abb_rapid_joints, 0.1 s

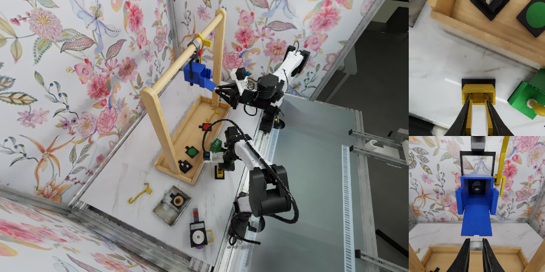R joints 74 79 68 9 76 0, 249 -24 400, 100 -2 -1, -2 -100 2, 18. L joints -58 78 47 -55 -19 -79, 165 146 81, 32 13 -94, 36 -93 0, 24. Camera 92 508 883, 22 -52 -83, -92 -38 -1
T_ROB_R: MoveAbsJ [74.2,78.7,68.2,9.0,75.5,0.5], vmax, fine, tool0;
T_ROB_R: g_MoveTo 17.7;
T_ROB_L: MoveAbsJ [-57.8,78.5,47.4,-55.3,-19.1,-78.6], vmax, fine, tool0;
T_ROB_L: g_MoveTo 23.7;

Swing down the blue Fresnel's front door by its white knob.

T_ROB_R: MoveAbsJ [74.4,78.0,68.1,7.1,75.8,1.5], vmax, fine, tool0;
T_ROB_R: g_MoveTo 11.8;
T_ROB_L: g_MoveTo 22.2;
